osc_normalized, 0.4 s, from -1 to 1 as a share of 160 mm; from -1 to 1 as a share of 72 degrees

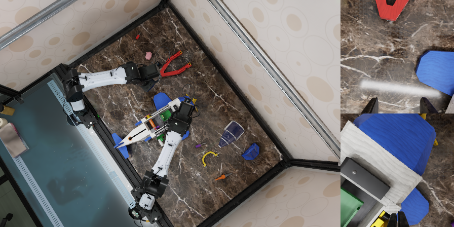R 399 -60 126, 21 15 -97, 55 -84 -1, 3. L 373 189 128, 19 -1 -98, 16 -99 5, 45. Camera 262 -157 1346, 9 12 -99, 81 -59 0

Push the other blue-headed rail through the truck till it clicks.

[0.000, 0.000, 0.000, 0.000, 0.000, 0.000, 0.95, 0.530, 0.264, -0.171, 0.024, -0.085, -0.057, 0.02]
